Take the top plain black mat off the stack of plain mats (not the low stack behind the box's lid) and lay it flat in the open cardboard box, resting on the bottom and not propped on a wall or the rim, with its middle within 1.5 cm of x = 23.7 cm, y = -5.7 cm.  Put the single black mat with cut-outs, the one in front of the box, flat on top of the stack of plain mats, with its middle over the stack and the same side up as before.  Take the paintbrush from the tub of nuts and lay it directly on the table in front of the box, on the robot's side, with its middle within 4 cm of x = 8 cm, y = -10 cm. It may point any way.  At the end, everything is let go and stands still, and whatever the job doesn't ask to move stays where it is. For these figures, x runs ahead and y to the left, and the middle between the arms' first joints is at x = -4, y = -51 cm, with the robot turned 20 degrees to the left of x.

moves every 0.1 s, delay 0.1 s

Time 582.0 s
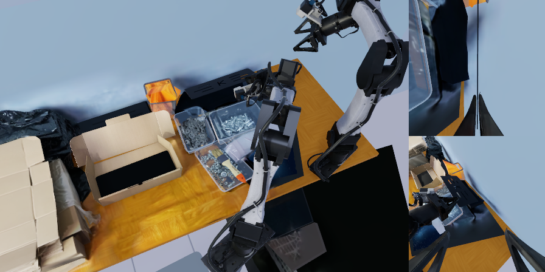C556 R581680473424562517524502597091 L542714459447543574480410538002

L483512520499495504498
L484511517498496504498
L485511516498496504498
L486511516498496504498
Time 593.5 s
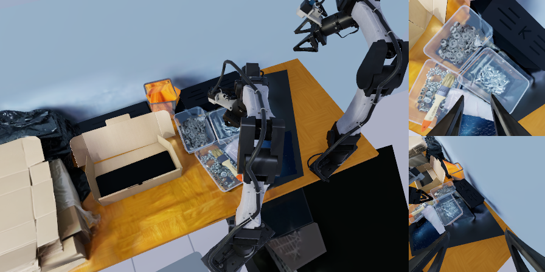C556 R581680473424562517524502597091 L524721416476593527552488584041

L502511446481523492500
L504510446481523491500
L504508461487517493500
L506508464489516492500
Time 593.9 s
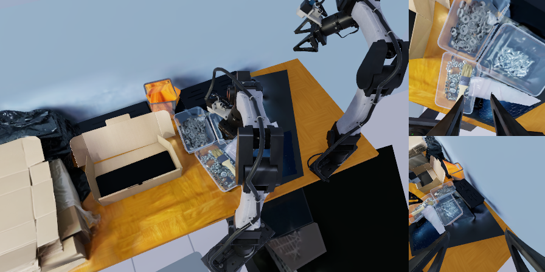C556 R581680473424562517524502597091 L523722404484597516566498575041

L506508463488515491500
L506508461488514491500
L506507471491511493500
L506509474493509493500
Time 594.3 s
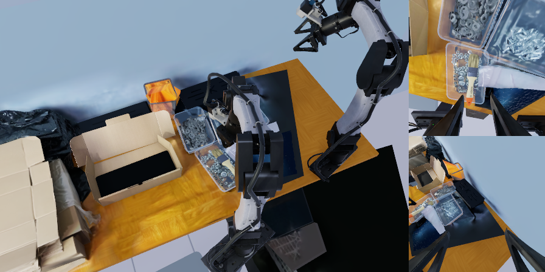C556 R581680473424562517524502597091 L523722394492599508577501564041

L505512475493508494500
L505513474492507494500
L505512476493506494500
L505511477493505494500
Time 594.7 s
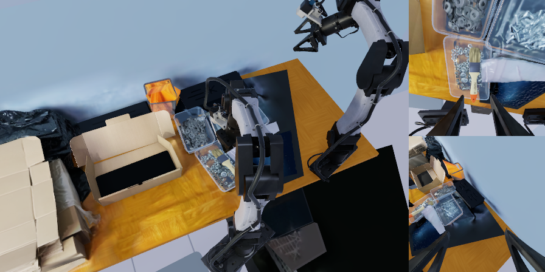C556 R581680473424562517524502597091 L524724391495600504582501558041

L504511480494504495500
L504512482495503496500
L504514483495502496500
L504512483496501496500
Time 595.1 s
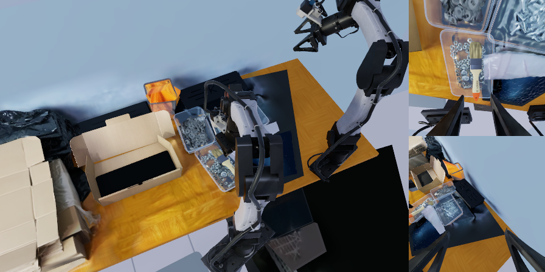C556 R581680473424562517524502597091 L524726388497600501584502555041

L503509487497501497500
L503507489497500497500
L503506490498500497500
L503506490498500497500
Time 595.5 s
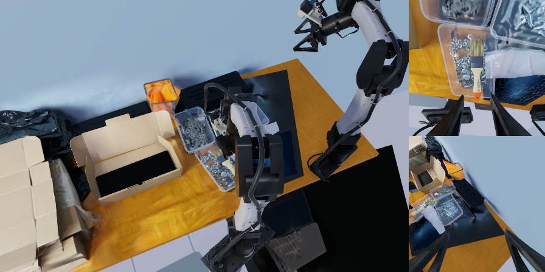C556 R581680473424562517524502597091 L524727387498600500584502554041

L503506490497500497500
L502504492498500498500
L501502495
L501501496
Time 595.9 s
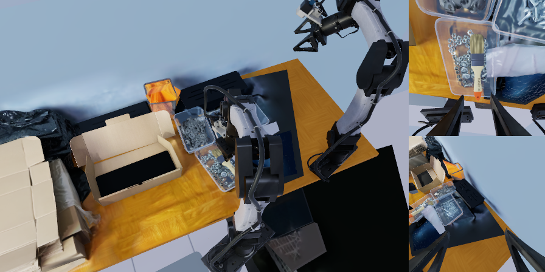C556 R581680473424562517524502597091 L525728385500600499584501554041

hold
hold
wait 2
L501504498499500500492
L501508498499500500492
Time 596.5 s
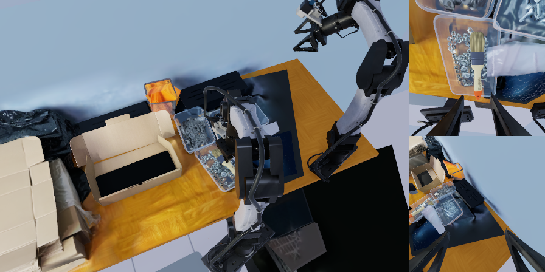C556 R581680473424562517524502597091 L525728384500600498584501554040

L504518497500499500500
L505525498
L505519497
L504517497
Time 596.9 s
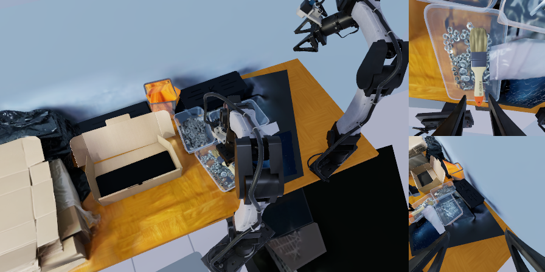C556 R581680473424562517524502597091 L525734383500600498584501554034

L505518500
L506520499499498500500
L505514499
L504514499
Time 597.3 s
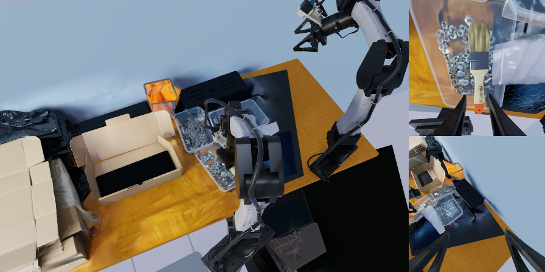C556 R581680473424562517524502597091 L526738382500600500584500555034

L504515500
L504516499
L504516499497499500500
L503514500
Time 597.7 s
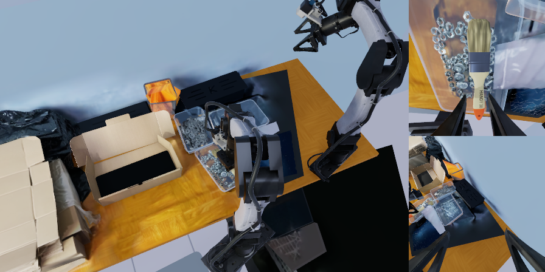C556 R581680473424562517524502597091 L526741382500600500584500555034

L503514500
L503515500
L503513499
L503510498
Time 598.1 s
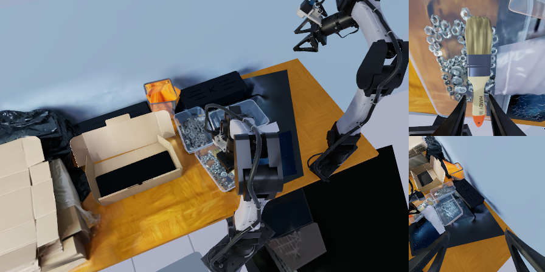C556 R581680473424562517524502597091 L526744382500600500584500555034

L503507499
L503506500
L503506501
L503506501
L502505501
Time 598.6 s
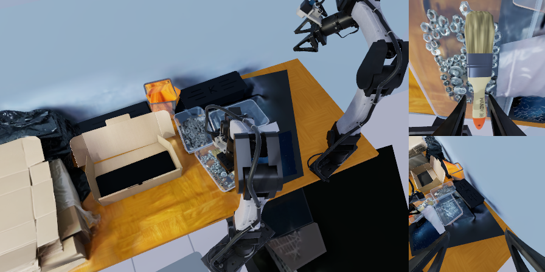C556 R581680473424562517524502597091 L526745382500600499583500555034

L501503501
hold
hold
hold
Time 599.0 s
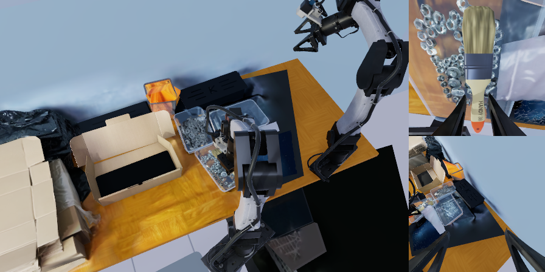C556 R581680473424562517524502597091 L526746382500600497583501556034

hold
L500499501501500500465
L500499501501500500465
L500499500500500500474
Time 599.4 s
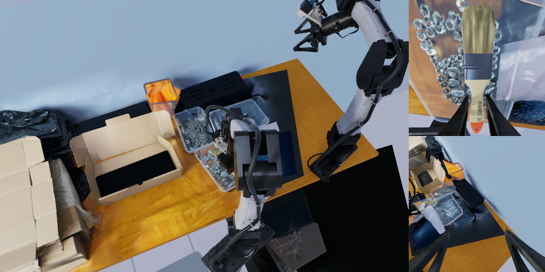C556 R581680473424562517524502597091 L527746382500600498583501556026

L500499500500500500474
L500499500500500500474
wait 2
L500490500
L500482500
L500465504
L499450508504500500490
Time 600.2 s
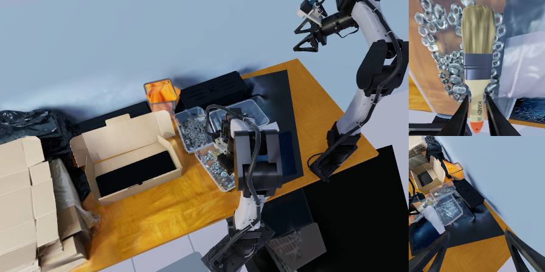C556 R581680473424562517524502597091 L527744380501600494583503556026

L492446513508497501490
L485450512509494501490
L472467506507488502490
L461479502506483502490
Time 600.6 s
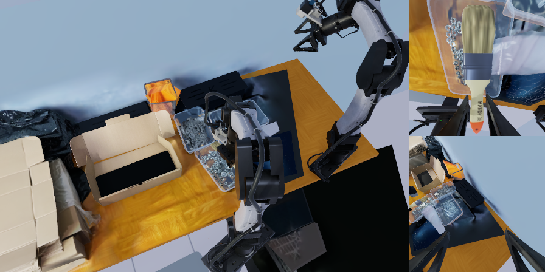C556 R581680473424562517524502597091 L526732380501600495582502557026

L469487500505486502490
L468489497505486502490
L463490494505484503490
L465491493504485503490
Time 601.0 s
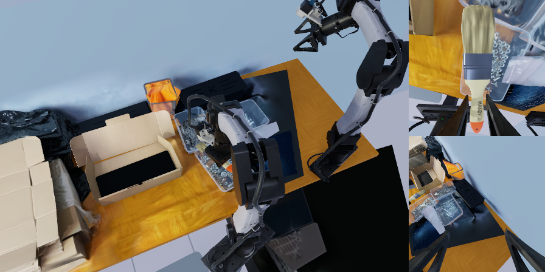C556 R581680473424562517524502597091 L515729379501600498570501571026

L465494489503485504490
L463495486503484504490
L466496486503485505490
L466497481502485505490
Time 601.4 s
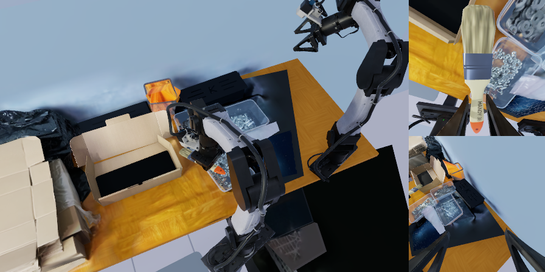C556 R581680473424562517524502597091 L504728376500600500557500582026

L464498477502483505490
L467498479502485505490
L469498476501485505490
L468499473501483505490
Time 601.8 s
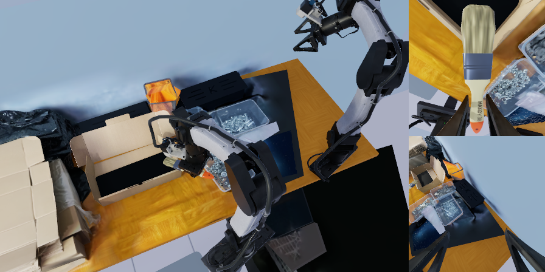C556 R581680473424562517524502597091 L494729370498600502542500591026

L471499475500485505490
L472498472500485505490
L472498469500483505490
L475498471500485505490
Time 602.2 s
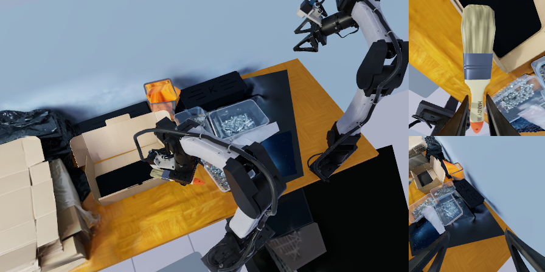C556 R581680473424562517524502597091 L486730363496600501525500597026

L476500469500485506490
L476502465500483506490
L481501470499486505490
L485509475498489504490
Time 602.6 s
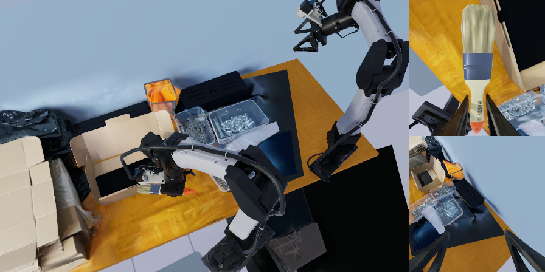C556 R581680473424562517524502597091 L479731355493600502509499600026

L487518479499491504490
L492525481498493503490
L497527486497496501490
L500525490497498500490
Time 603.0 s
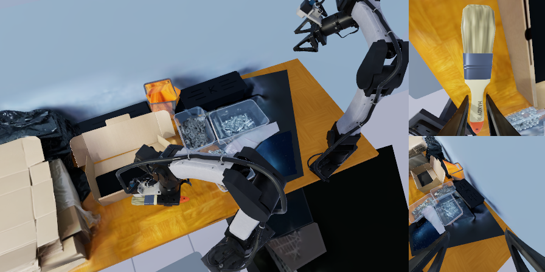C556 R581680473424562517524502597091 L474736350488599502499498600026

L500519490497498499490
L500515491497498500490
L498513492
L499513492497498500490
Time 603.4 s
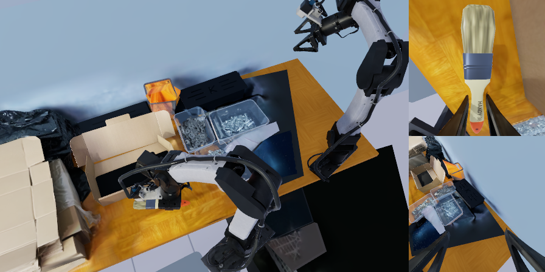C556 R581680473424562517524502597091 L475742349489599502499498600026

L500512492497498500490
L499512492
L499511492
L499511492
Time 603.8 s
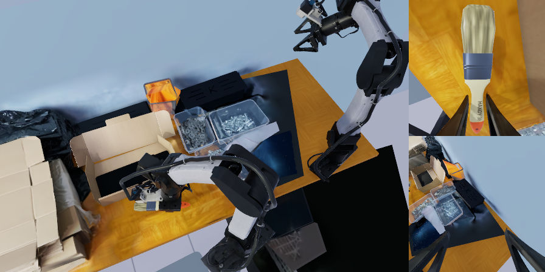C556 R581680473424562517524502597091 L475746349489599502498498600026

L499509492
L499506492
L499504492
L499503493
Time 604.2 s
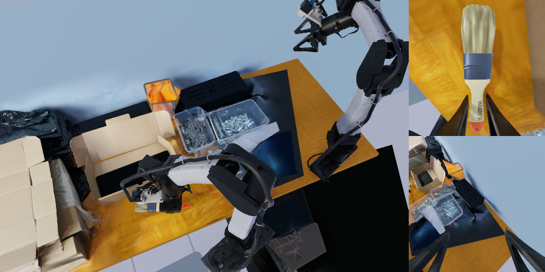C556 R581680473424562517524502597091 L475748349489599501498498600026

L499503493
L499502494
L499501496
L499500498
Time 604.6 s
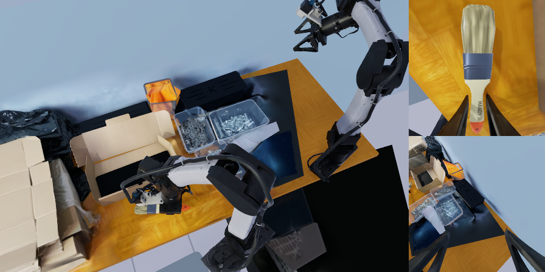C556 R581680473424562517524502597091 L475748348489599500497500600026

hold
hold
hold
L500500500500500500538
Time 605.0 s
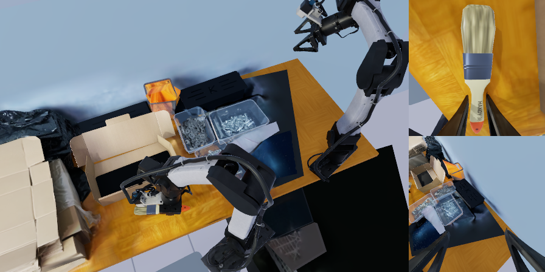C556 R581680473424562517524502597091 L474748347488599499497501600026

L500500500500500500538
L500500500500500500529
hold
hold
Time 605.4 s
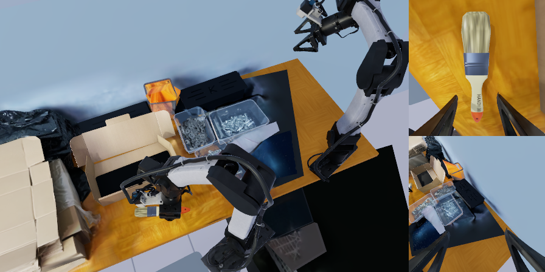C556 R581680473424562517524502597091 L474748347488599499497501600063

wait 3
L500498500
L500490500
L500481500
L497464502
L490448506503500504500
L485437509505500507500
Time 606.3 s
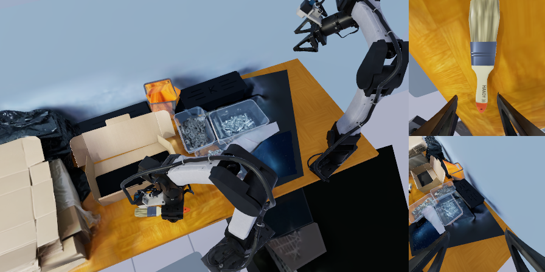C556 R581680473424562517524502597091 L478746345494600495497504600063

L487436508504501506500
L489439507504501505500
L490443507504501505500
L493454506504501505500
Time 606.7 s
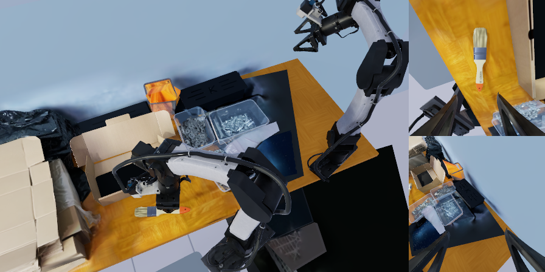C556 R581680473424562517524502597091 L475727346493600496496504600063

L494463506504501505500
L496474505503501504500
L496481504503501504500
L497485504503501504500
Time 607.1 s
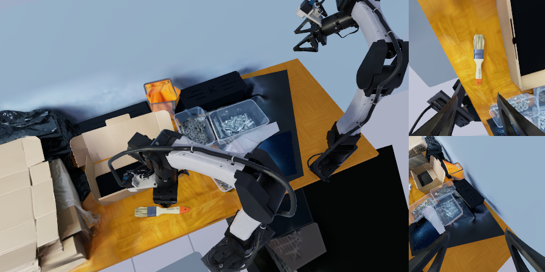C556 R581680473424562517524502597091 L474719347491600497496503600063

L498486503503501504500
L498486504503501504500
L498487503503501503500
L498489503502501503500
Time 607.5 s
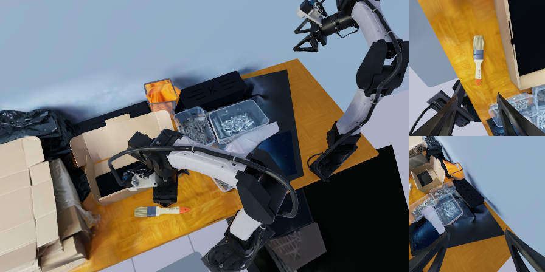C556 R581680473424562517524502597091 L474718347490599498496502600063

L499493503
L500497502
hold
hold
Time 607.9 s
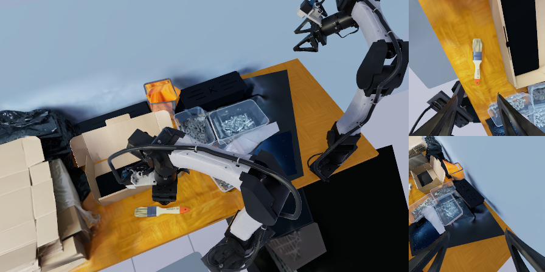C556 R581680473424562517524502597091 L473716347488599499496500600063

hold
hold
hold
hold
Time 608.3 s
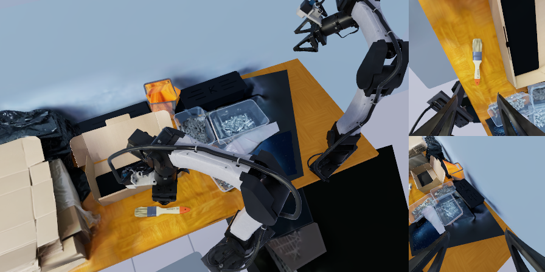C556 R581680473424562517524502597091 L473716347488599499496500600063

hold
hold
hold
hold
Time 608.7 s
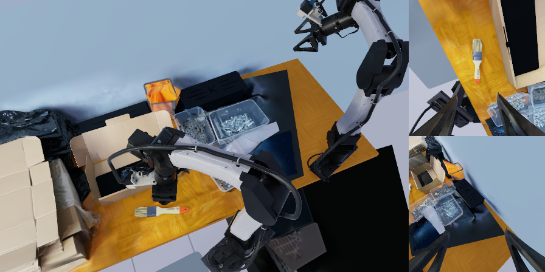C556 R581680473424562517524502597091 L473716347488599499496500600063

hold
hold
hold
hold
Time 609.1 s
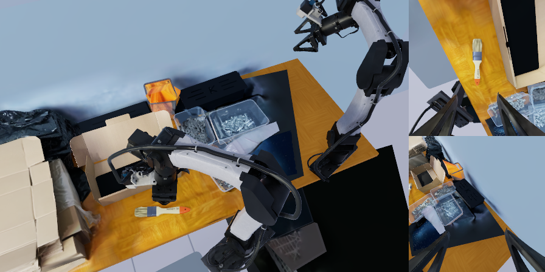C556 R581680473424562517524502597091 L473716347488599499496500600063

done
